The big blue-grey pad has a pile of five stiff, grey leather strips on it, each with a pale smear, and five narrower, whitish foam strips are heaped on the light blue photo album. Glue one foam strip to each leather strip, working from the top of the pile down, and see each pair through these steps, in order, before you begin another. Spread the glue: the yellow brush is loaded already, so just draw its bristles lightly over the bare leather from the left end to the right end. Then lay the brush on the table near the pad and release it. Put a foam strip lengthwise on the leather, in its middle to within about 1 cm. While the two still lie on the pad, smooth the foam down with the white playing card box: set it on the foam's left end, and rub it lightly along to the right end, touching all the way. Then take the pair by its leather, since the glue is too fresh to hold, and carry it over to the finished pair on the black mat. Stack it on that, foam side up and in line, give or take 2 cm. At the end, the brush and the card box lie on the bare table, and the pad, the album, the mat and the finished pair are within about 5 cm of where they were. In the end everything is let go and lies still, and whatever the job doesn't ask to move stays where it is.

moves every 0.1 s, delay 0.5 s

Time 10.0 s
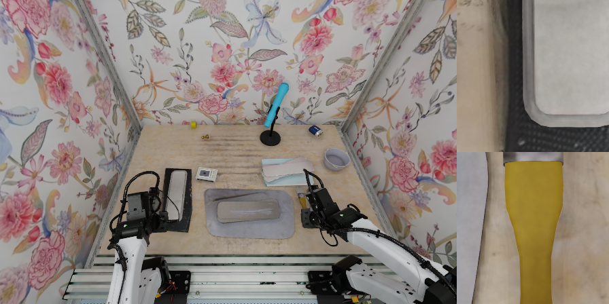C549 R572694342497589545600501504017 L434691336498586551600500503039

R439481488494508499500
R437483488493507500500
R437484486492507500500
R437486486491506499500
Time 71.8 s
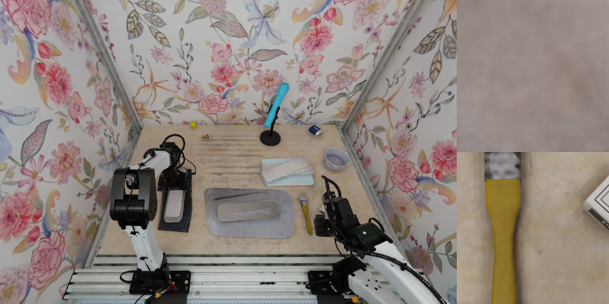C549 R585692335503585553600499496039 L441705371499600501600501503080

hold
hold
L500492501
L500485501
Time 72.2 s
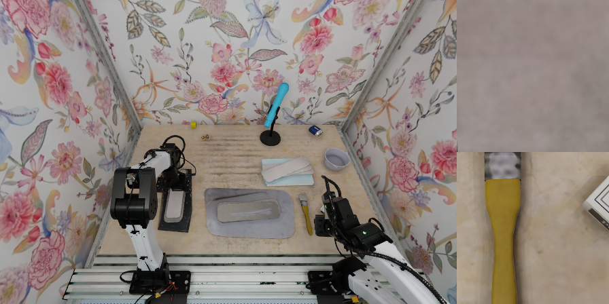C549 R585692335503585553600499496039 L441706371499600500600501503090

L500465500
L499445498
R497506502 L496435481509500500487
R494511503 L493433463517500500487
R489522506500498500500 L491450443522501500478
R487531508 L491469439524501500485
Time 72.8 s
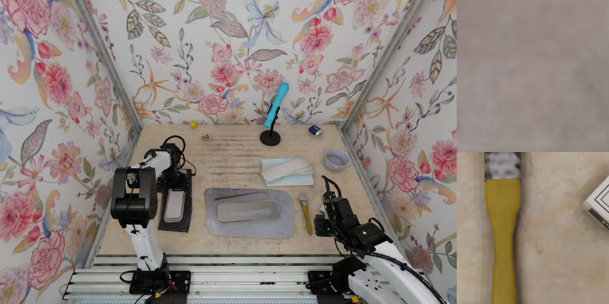C549 R585692335503585553600499496039 L441705371499600499600501503090

R488534510 L491490444525501501479
R490531511504501502500 L491497453527502501486
R493521513506502503500 L492504466526502501483
R495513512507502503500 L494508474524503501490
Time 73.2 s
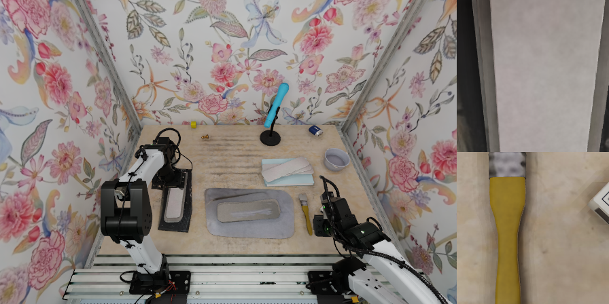C549 R583695335502586551600499498039 L439688362499599512600501504072

R496504511507502502500 L497508486519503501492
R497501508506502502500 L499505493515504500500
R499499506504502501500 L500497503511504500500
R501501503503502501500 L501495507508503500500
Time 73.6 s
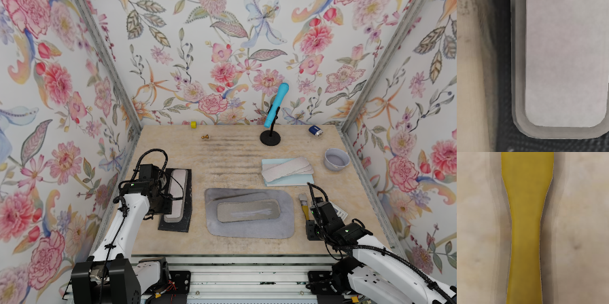C549 R581707335502588547600497500039 L435688340498594533600500505047

R501501502 L502494509507503501500
R502502501 L502494508506502501500
R502501501 L501494507506502501500
L501494507506502501500
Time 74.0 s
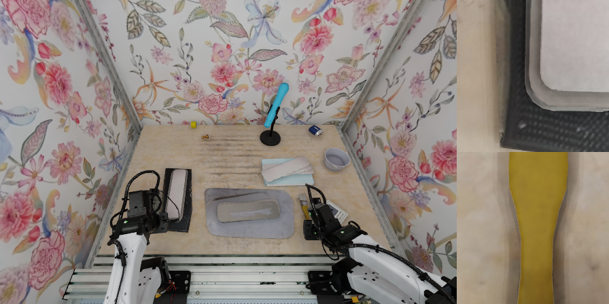C549 R579708337501586551600499500039 L433692333498589546600500505039

L501496506505502500500
L501497504503501500500
L501498503
hold
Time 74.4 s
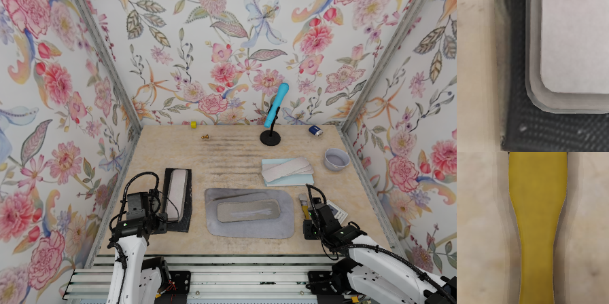C549 R579709338501586552600499499039 L433692334498588547600500504039

hold
hold
hold
R500500499499500500473
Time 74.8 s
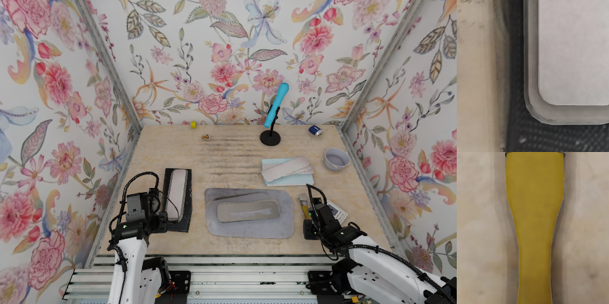C549 R580709338501585553600499499039 L433691336498586551600500503039

R500500499499500500473
R499500499499500500485
hold
hold
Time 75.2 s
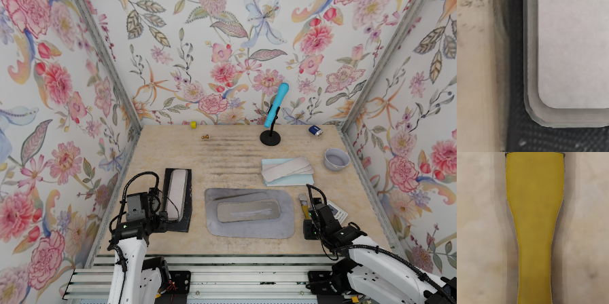C549 R580709338501585553600499499039 L434691336499586551600500503039

hold
R500500500500500499506
hold
hold
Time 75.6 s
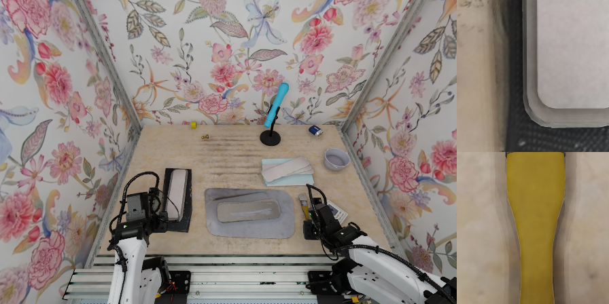C549 R580709338501585553600500498017 L434691336499586551600500503039

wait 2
R500491501499499500500
R501483501
R500468500496498500500
R497456500494497500500
R482453494491495500500
R469458485487494499500
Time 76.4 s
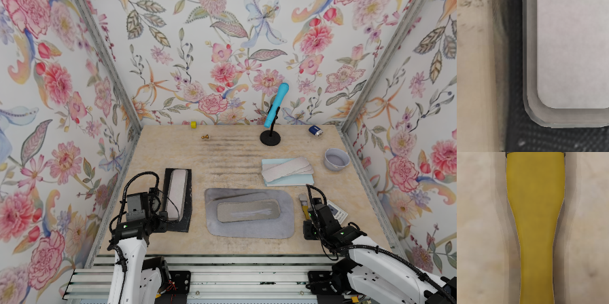C549 R580709338502585552600499498017 L434691336499586551600500503039

R452476474483494498500
R446490470482498496500
R444496471483502496500
R443494475486505497500
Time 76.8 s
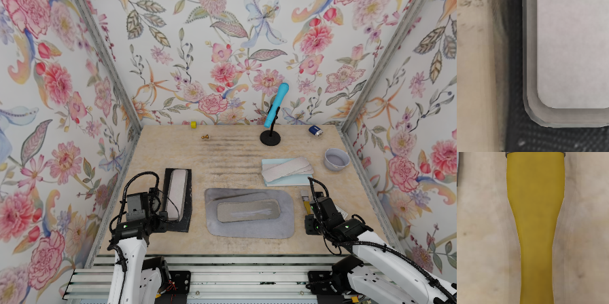C549 R578695340501586552600500498017 L434691336499586551600500503039

R441488480488505499500
R438488480488504499500
R438490479487503499500
R438492477486502498500
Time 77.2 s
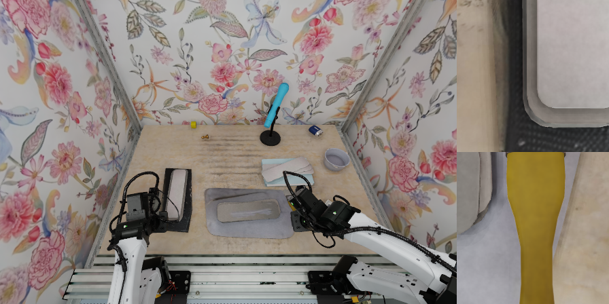C549 R557689333498594535599497513017 L434691336499586551600500503039

R439493476485501498500
R439493476484500497500
R445496478484500496500
R452498479485499495500
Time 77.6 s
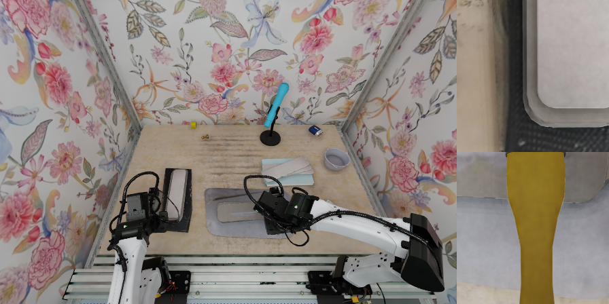C549 R534685329498596526599498513017 L434691336499586551600500503039

R466506482486499495500
R476511485488499494500
R489513489490499494500
R494512492492499495500
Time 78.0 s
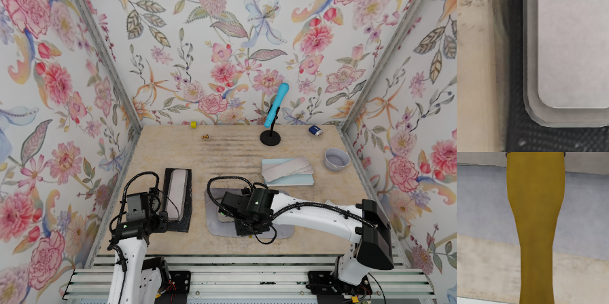C549 R509682325497599515599501515017 L434691336498586551600500503039

R500509493494499496500
R502505494495500497500
R503503495496500497500
R503503496496500497500
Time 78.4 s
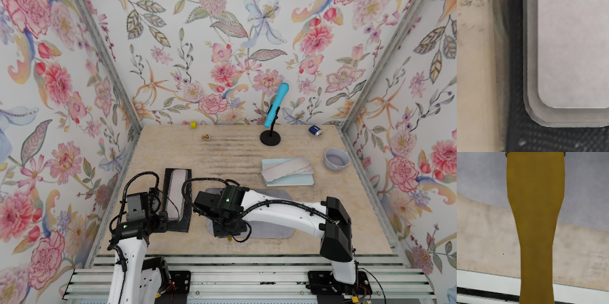C549 R497683322498600506599501516017 L434691336498586551600500503039

R503504496497500497500
R504505496497499497500
R504504497497499498500
R503502498
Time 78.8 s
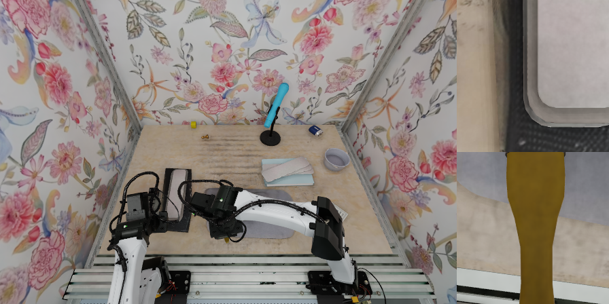C549 R496685321499600503599500516017 L434691336499586551600500503039

R502501499
R501501499
hold
hold
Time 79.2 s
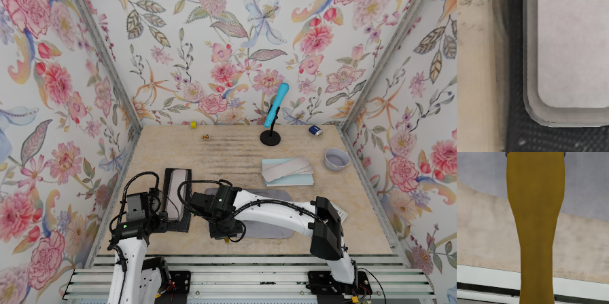C549 R496685320501600501599499516017 L434691336499586551600500503039

hold
hold
R500507500
R500514500
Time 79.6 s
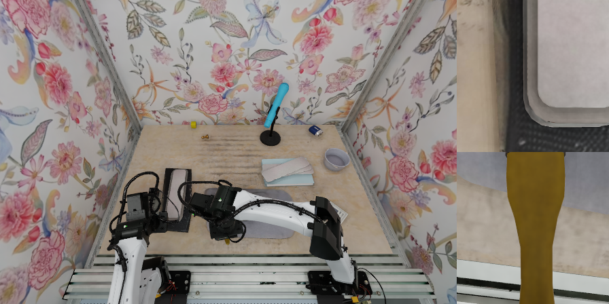C549 R497685320501600500599499516017 L434691336499586551600500503039

R500519501
R499520501
R497513502
R496509502
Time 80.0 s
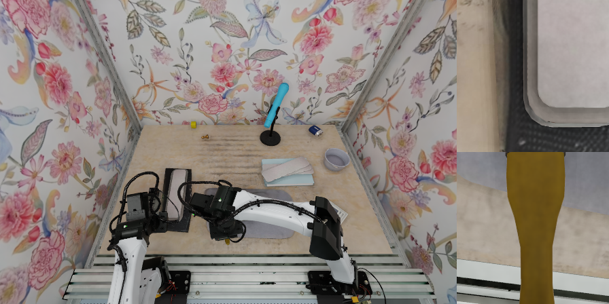C549 R497685320501600500599499517017 L434691336499586551600500503039

R503505502
R511505503
R521505503
R527499505502501502500
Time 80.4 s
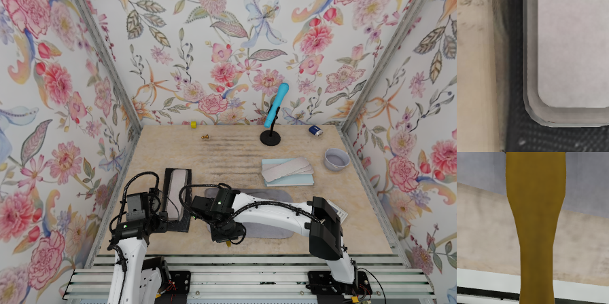C549 R498690319503600499598497517017 L434691336499586551600500503039

R532494507502502503500
R533493507503502504500
R532493507503501505500
R531493508503501505500
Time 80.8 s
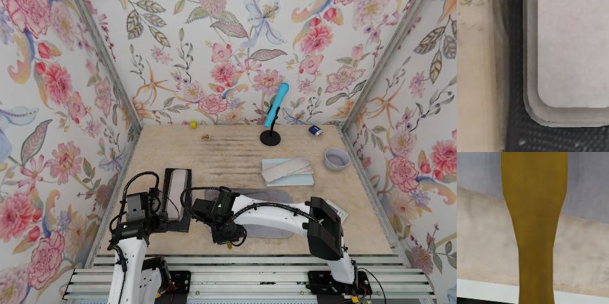C549 R500694319504600498598496519017 L434691336499586551600500503039

R530494508503500505500
R530495508503500505500
R531496508503500505500
R531496507503500505500
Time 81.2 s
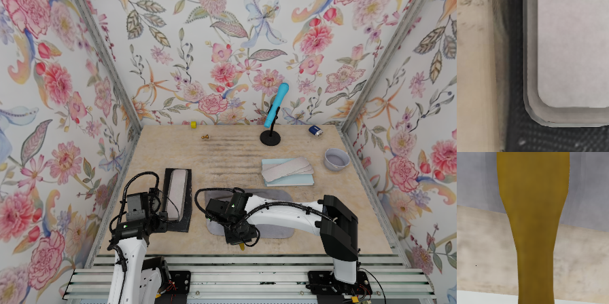C549 R513695319506600497598495517017 L434691336499586551600500503039

R531497507503499505500
R531498507503499504500
R531498507503499504500
R532499506503499504500
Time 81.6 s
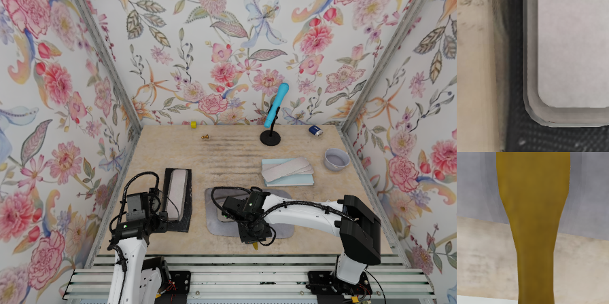C549 R524696320505600497598495517017 L434691336499586551600500503039

R533499506503499504500
R533499506503499503500
R533500506503499503500
R533501505503498503500
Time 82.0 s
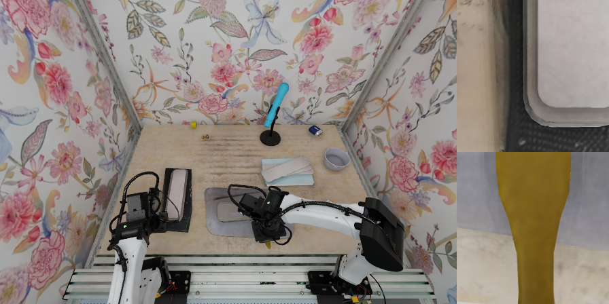C549 R535696321504600497599496516017 L434691336499586551600500503039

R527488505508498503500
R519475505513498504500
R522469513518501504500
R532470520521505503500
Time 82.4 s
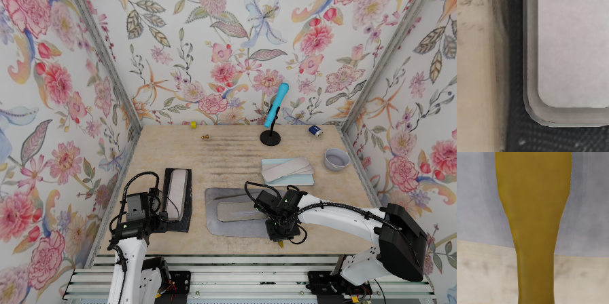C549 R547697322503600497599497515017 L434691336499586551600500503039

R549489530517509500500
R562507538513513498500
R559523538510512497500
R546528535510508499500
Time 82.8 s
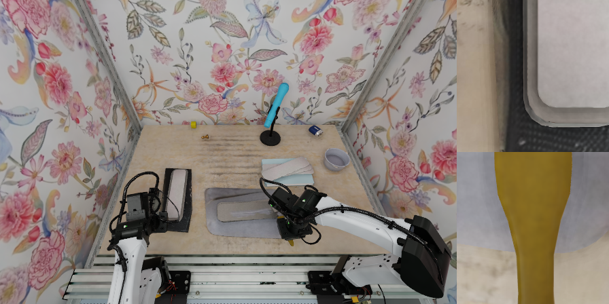C549 R553692323498600506599501516017 L434691336499586551600500503039

R525530529511502501500
R512532525510498502500
R501526521509497502500
R497520518509497502500
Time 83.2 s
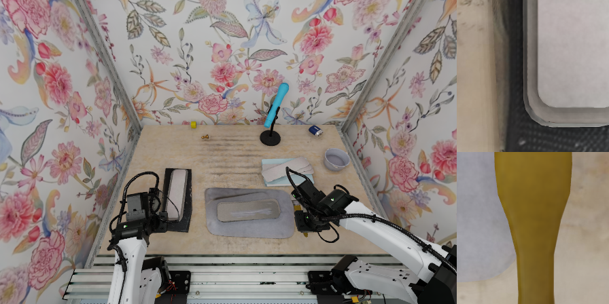C549 R573692331502599516600498498017 L434691336499586551600500503039

R495508517509498503500
R495501515508499503500
R496498512507500502500
R497498509505501502500
